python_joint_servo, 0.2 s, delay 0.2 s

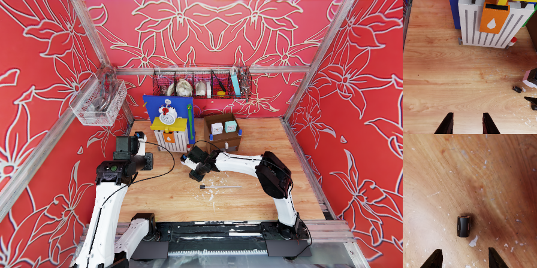R joints 57 118 86 -33 -2 -4, 266 101 59, 21 36 -91, 87 -50 0, 48. L joints -1 51 66 -65 0 -1, 230 301 270, 65 0 -76, 0 -100 1, 29. Camera -153 63 862, 66 0 -75, -1 -100 -1
right.servo_j([0.992, 2.063, 1.505, -0.576, -0.041, -0.062])
right.gripper.move(0.048)
left.servo_j([-0.016, 0.890, 1.149, -1.132, -0.008, -0.014])
left.gripper.move(0.029)

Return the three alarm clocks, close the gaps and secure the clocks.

right.servo_j([1.006, 2.184, 1.591, -0.578, -0.026, -0.029])
left.gripper.move(0.030)
